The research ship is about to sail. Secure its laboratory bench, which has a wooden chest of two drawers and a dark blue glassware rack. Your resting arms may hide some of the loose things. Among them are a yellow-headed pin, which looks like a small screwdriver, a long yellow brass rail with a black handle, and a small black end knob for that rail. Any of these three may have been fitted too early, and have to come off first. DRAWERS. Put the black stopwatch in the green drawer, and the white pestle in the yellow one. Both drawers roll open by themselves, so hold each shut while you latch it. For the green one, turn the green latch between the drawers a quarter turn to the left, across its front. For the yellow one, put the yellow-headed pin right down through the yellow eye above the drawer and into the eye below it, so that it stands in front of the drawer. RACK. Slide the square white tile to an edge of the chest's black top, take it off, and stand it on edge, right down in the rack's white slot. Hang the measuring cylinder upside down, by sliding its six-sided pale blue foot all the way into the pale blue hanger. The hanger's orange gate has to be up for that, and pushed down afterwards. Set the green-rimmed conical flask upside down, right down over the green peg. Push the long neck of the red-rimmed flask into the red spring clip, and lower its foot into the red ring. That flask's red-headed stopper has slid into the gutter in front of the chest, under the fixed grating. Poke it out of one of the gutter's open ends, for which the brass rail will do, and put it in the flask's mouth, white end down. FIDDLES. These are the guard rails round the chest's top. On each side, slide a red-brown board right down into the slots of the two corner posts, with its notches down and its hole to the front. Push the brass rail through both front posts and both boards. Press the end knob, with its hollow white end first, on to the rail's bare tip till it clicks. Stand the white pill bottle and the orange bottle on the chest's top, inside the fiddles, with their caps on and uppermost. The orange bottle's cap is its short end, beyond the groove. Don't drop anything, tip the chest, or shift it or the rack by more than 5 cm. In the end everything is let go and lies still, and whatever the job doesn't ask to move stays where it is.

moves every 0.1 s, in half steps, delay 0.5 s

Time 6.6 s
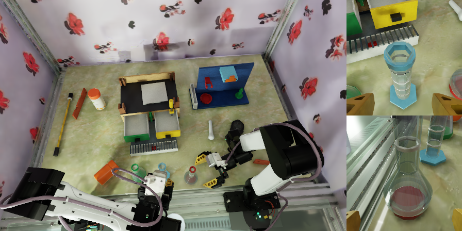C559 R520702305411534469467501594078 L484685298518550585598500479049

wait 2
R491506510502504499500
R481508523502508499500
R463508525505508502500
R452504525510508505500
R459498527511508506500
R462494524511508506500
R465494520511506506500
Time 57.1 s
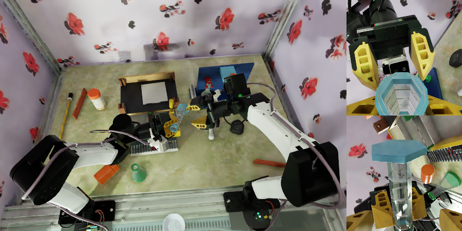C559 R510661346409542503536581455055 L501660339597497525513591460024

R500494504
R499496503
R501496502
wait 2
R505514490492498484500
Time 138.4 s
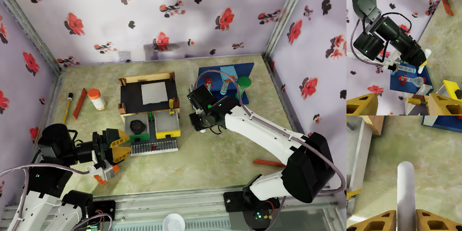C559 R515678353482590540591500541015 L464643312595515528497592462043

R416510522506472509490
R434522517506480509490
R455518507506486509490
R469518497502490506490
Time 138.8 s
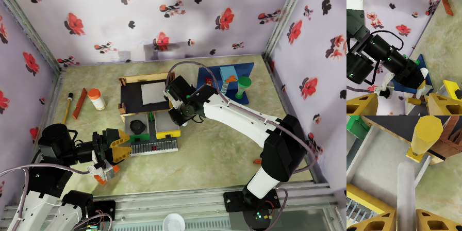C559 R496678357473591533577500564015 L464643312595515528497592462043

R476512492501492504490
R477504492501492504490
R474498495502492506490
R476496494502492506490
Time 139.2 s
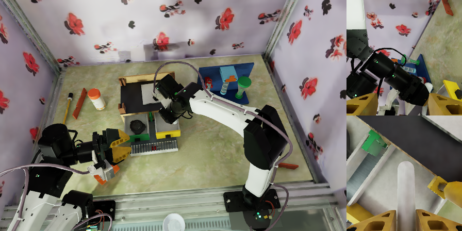C559 R489684361471591530571500570015 L464643312595515528497592462043

R476496494502494506490
R478496494501494504490
R480498493501494504490
R486498497
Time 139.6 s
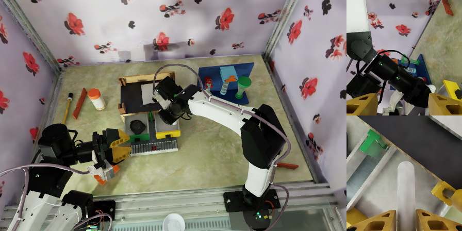C559 R489685360471591530571499571015 L464643312595515528497592462043

R492498501
R497498503
hold
R499496503
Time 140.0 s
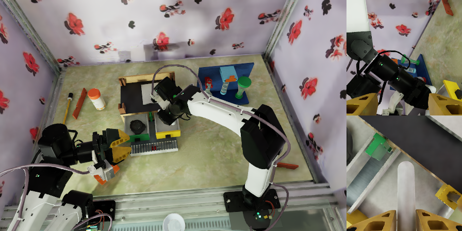C559 R487685360469590530570500572015 L464643312595515528497592462043

R501496502
hold
hold
hold
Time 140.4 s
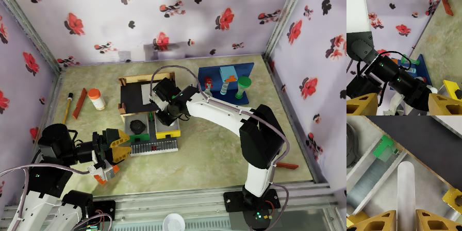C559 R486686360468590530569500573015 L464643312595515528497592462043

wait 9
R495502504501500502490
R490508508504500505490
R490526508
R490542508
R497554503
R502556499
R505550496
R504542494497500497490
R504540494
R504538494
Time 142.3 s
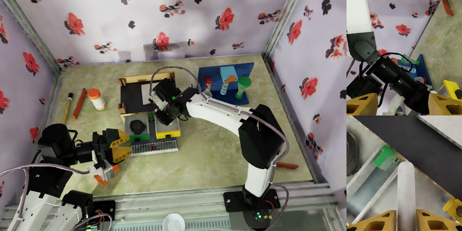C559 R484687361466588532569500573015 L464643312595515528497592462043

R510540492496500495490
R513540489493500494490
R513536489493500494490
R511532489493500494490
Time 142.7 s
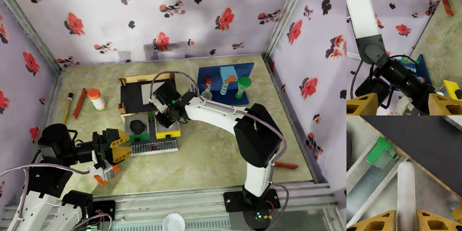C559 R484691361466588532568500573015 L464643312595515528497592462043

R509530490496500495490
R509528490496500495490
R509526490496500495490
R510526492496500495490
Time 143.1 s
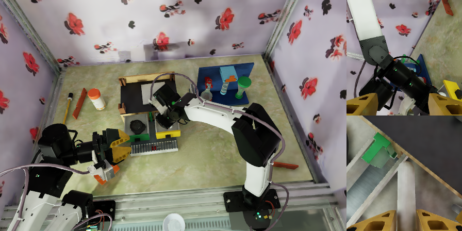C559 R484693361466589531568500573015 L464643312595515528497592462043

R510522492
R507514495
R501506497
hold
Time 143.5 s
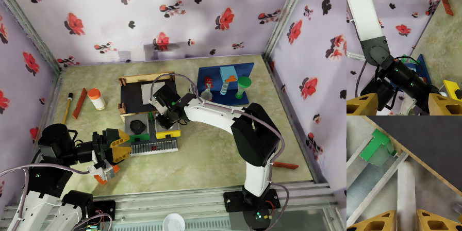C559 R485694361467589531568500573015 L464643312595515528497592462043

hold
hold
hold
R502500499499500498514 L499500503500498500500
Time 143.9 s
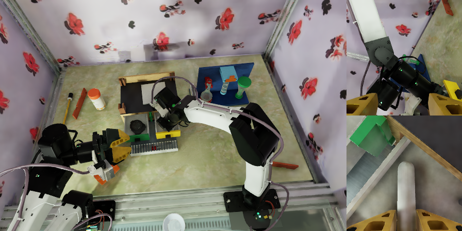C559 R486697360468590529568500573015 L464643312595515528497592462043

R504502499497500499509 L499500503498496501500
R512492491497500497507 L502508523486490503500
R519486484496500495500 L505516541474486504500
R524454478 L517536581445478509500
R531422471499500498500 L524546615425472512500
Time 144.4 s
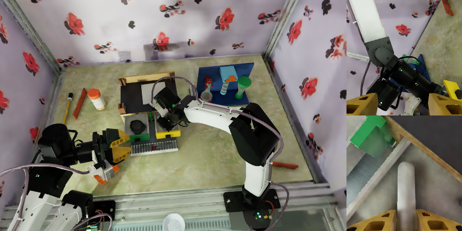C559 R486697360468590530568500573015 L464643312595515528497592462043

R524386473515502516495 L532554636410468516500
R517358476530502533495 L533562640402464519500
R515370466549504554488 L535562632398464520500
R512392459561506568491 L532564625397464521500
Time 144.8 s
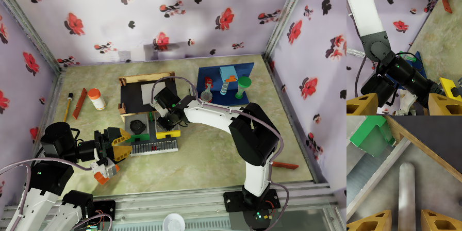C559 R486698359469590529568500573023 L465646316594519530497589454043

R512434448565506573492 L534554624402466519500
R509448458567508577500 L536556624406468518500
R505468470560508571493 L546556602425476512500
R503476480552508568500 L555556579445482509500
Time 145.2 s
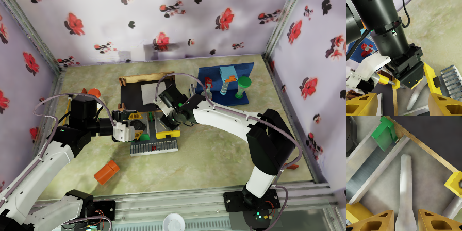C559 R490686356462586535568500573016 L471657338587542527498557418043

R497488503539508551500 L550548534465492505500
R495502521527508537500 L544536513482498503500
R495510532517510521500 L525522499490500502500
R501516530508510510500 L516512498494500500500
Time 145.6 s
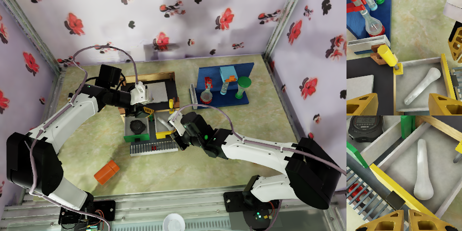C559 R496689341442564550566500575001 L477665363578559518510517402043

R502492527508508510500 L509510501
R502484521507508508500 L508510503
R503484514505506507500 L508510503
R503484512505506507500 L508510503
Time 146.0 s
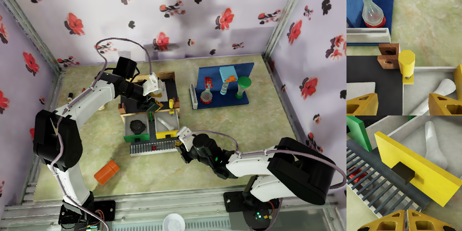C559 R498699337434550556565501576000 L484672370576564511514501401043

R503484512505506507500 L508508503
R503484512504504505500 L508508503
R504488509503504503500 L507504502
R503490507 L505498502
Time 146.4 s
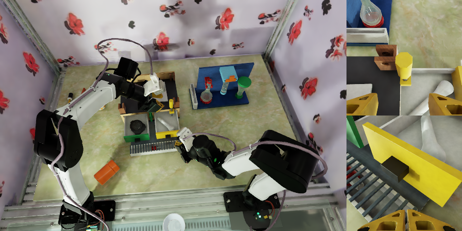C559 R498702339434548558566501575000 L485672370576564511514500401043

R500490504 L503494503
R500492504 L501494504
R500492504
R500492504
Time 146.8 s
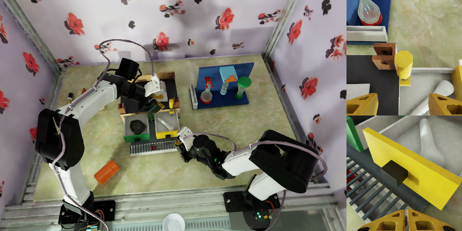C559 R498701340434547559567501574000 L485674370576565509514498401043

R499492503
R499492503
R499492503
R498494501
